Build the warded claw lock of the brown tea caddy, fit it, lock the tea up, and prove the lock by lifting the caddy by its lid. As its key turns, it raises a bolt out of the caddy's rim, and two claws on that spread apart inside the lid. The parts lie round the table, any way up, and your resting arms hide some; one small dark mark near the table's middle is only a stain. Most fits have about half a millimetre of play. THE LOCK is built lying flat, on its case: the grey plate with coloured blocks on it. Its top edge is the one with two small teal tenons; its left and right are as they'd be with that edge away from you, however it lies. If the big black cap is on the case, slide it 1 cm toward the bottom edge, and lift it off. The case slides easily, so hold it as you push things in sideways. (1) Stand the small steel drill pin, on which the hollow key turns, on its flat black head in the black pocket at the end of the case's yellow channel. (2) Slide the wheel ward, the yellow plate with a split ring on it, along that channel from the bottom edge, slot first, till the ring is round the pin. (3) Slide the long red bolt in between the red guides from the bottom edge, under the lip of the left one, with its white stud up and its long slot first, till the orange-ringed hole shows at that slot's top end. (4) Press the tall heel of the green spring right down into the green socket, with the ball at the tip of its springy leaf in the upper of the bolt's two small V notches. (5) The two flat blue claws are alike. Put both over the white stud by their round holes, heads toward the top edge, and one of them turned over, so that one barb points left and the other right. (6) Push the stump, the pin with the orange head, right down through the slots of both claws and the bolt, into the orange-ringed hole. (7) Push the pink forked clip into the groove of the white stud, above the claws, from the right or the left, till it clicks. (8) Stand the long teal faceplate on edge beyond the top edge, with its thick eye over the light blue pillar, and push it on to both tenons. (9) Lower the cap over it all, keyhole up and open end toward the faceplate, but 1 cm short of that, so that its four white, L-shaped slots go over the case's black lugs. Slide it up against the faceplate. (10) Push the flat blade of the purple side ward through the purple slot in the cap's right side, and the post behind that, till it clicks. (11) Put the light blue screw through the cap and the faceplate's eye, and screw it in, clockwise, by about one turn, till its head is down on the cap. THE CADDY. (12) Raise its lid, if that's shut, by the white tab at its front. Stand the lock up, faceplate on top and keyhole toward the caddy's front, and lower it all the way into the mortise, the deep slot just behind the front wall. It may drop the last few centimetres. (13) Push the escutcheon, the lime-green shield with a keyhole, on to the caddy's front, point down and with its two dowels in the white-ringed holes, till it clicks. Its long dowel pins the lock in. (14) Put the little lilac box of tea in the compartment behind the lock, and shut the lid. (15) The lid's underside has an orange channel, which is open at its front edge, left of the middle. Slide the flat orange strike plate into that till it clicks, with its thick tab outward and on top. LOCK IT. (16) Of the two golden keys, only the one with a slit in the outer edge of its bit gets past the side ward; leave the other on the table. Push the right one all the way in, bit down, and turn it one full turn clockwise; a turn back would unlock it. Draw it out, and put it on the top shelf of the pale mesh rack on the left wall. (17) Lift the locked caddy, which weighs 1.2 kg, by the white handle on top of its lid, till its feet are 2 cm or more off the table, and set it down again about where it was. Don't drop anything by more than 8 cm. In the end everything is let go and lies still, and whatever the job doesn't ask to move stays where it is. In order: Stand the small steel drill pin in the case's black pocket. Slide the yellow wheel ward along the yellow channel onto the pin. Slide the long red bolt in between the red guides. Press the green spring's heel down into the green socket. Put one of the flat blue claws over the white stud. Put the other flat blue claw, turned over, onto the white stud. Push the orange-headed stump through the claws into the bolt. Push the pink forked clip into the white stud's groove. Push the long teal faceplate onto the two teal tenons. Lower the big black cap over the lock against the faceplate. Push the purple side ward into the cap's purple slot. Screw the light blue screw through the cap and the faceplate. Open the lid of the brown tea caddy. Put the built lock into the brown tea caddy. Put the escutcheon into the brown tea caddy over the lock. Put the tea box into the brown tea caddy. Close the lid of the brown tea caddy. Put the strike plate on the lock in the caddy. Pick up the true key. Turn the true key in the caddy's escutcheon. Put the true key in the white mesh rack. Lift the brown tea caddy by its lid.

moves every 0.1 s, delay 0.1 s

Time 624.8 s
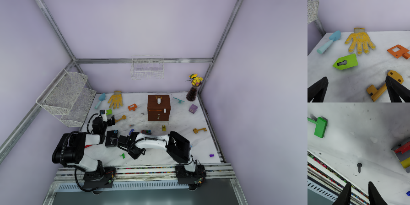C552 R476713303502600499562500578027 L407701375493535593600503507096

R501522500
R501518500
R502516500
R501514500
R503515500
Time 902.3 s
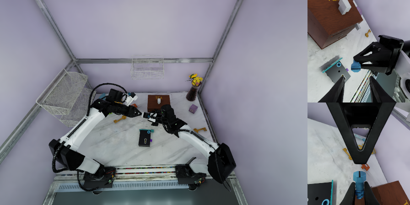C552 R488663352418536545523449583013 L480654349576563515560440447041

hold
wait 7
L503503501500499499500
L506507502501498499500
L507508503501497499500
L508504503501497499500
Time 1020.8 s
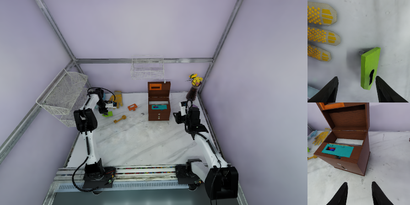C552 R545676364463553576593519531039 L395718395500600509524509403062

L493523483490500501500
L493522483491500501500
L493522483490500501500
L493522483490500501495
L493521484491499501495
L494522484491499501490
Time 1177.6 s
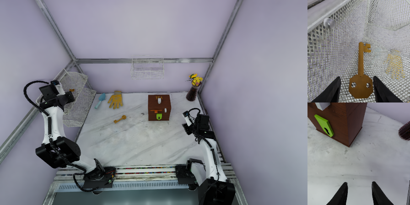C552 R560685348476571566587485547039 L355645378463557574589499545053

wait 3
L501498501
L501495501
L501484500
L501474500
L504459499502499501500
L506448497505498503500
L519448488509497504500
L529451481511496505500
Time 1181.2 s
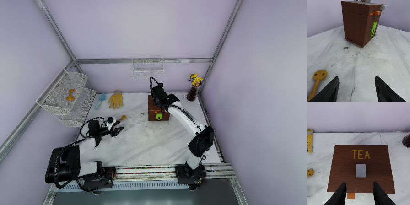C552 R513659382498572569600500504043 L442695350578530555559493420059

R501500502 L497490509506499501500
L497491509505499500500
L497492507504499500500
L498494506
L499494504
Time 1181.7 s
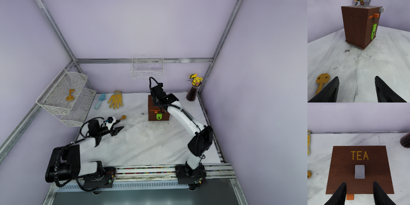C552 R514659383500572569600498502043 L442693352578527556559498419059

L499497503
hold
hold
hold
hold
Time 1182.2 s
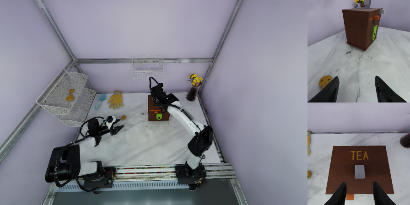C552 R514659383500572569600498502043 L442692352578526557559500419059

R500505503
R501510505
R501517508
R501523510
R500522509
R500519511
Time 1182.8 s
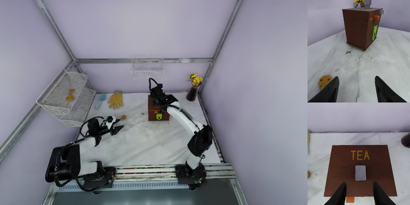C552 R513662384500572569600498501043 L442692352578526557559499419059

R500515512
R500515511
R500515510
R500515509
R499514509
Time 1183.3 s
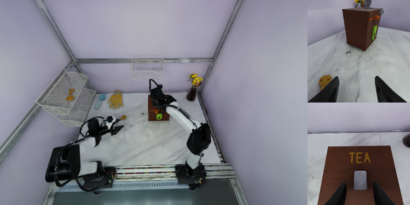C552 R514666387501572570600498500043 L442692352578526557559499419059

R500512507
R500512506
R500512506
R500511505
R500511504
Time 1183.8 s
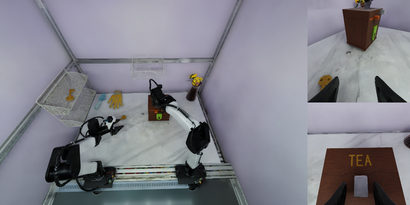C552 R513668389501571570600498500043 L442692353578526557559499419059

R500509503
R500509502
R501508502499498500460
R501508502499498500460
R500507501499498501476
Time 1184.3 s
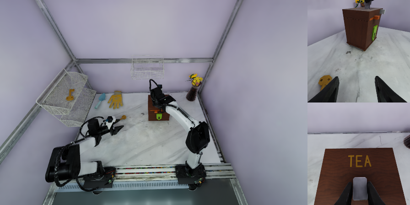C552 R514668389502571570600498500022 L442692353578526557559499419059

R498507501499498501478
R499507501499498501478
R499507501499498501478
R499507501
R499507501
R499507501
R499507501
R499507501
R499507501
R499507501
R499507501
R499503501
R499500501
R499497500
R499493500
R500490500
R500486500
R499482499
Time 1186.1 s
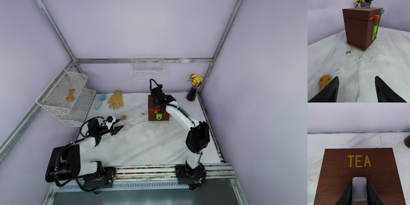C552 R514668390501572569600498501022 L442692352578526557559499419059

R499478499
R499473498
R500469497
R500465497503499500490
R501461497504499500490
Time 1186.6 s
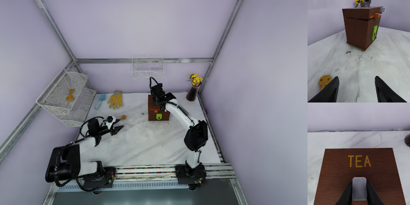C552 R514667390501575566600498501022 L442692352578526557559499419059

R502457497505499501490
R503452496506499501490
R504453497508499501490
R504454498510500501490
R504455500511500502490
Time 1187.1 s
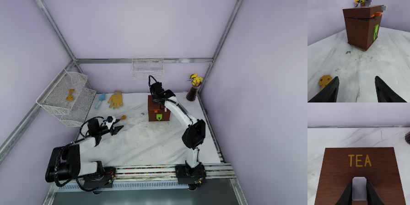C552 R513666389501579561600497502022 L442692352578526557559499419059

R504455501511500502490
R504455501511500502490
R504455501512500502490
R503456503512500502490
R501458506513501504490
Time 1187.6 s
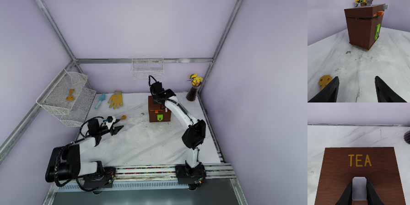C552 R514665388502580560600495504022 L442692352578526557559499419059

R501460507514502504490
R500463508514503505490
R499468508513503505490
R498473509511502505490
R497481510509502505490
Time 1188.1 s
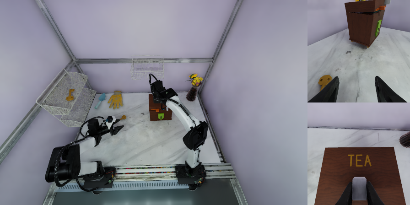C552 R515659387502577563600494503022 L442692352578526557559499419059

R496489510506501504490
R496496508504501503490
R497499505
R498501503
R498502502
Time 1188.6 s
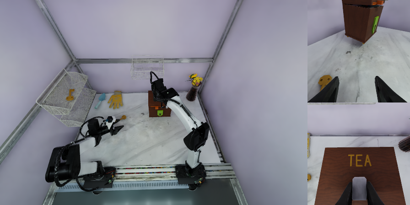C552 R515655389500573569600497502022 L442692352578526557559499419059

R499503501
R499503501
R499503501
R499503501
R499503501
R499503501
R499505500
R498508499
R498512498
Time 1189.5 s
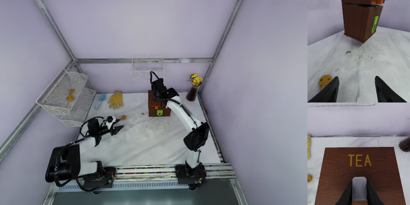C552 R514655389500572569600498502022 L442692352578526557559499419059

R497517497
R498519494
R500516492
R501511492
R502506493
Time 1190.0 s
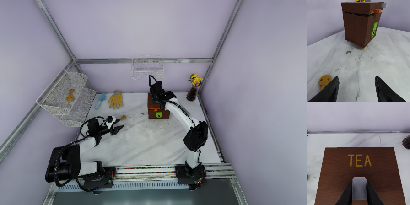C552 R513664389501575567600497502022 L442692352578526557559499419059

R502502494503500501490
R501502495503500501490
R502502496
R502503497
R502504499
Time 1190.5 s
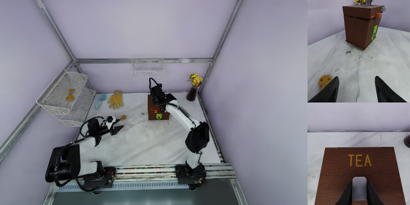C552 R513666388500573568600498502022 L442692352578526557559499419059

R502506500
R502507501
R502508502
R502509502
R502511503
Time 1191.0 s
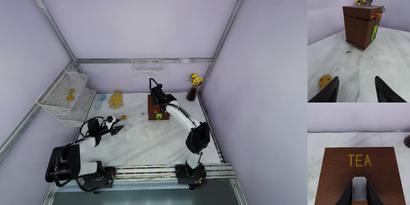C552 R513666388500573569600498502022 L442692352578526557559499419059

R502512503
R501512503
R501513503
R501514503
R501513503
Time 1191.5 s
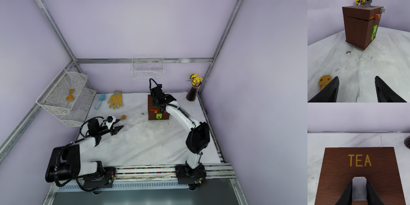C552 R513667389500572569600498502022 L442692352578526557559499419059

R501513502
R501512502
R501512502
R501512502
R500511501
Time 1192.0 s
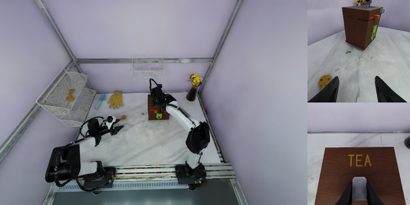C552 R513667389500572570600498502022 L442692352578526557559499419059

R500510500
R499509499
R499508498
R499508498497499499490
R499508498497499499490
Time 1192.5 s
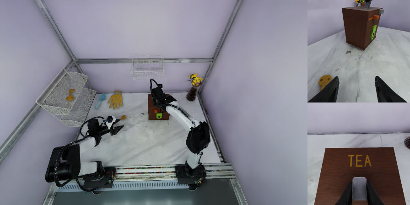C552 R514668390500571571600499501022 L442692352578526557559499419059

R499508498497499499490
R499508498497499499490
R499508499497499499490
R499509500497499499490
R499509501497499499490
R499509501497499500490
R499510502
R499510502
R498510503
R498510503
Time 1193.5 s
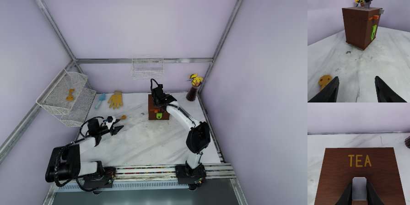C552 R514668390500571570600499501022 L442692352578526557559499419059

R498510503
R498510503
R498510502
R498510502
R498510502
R498509501
R498509499497499499490
R498509498497499499490
R498508497497499499490
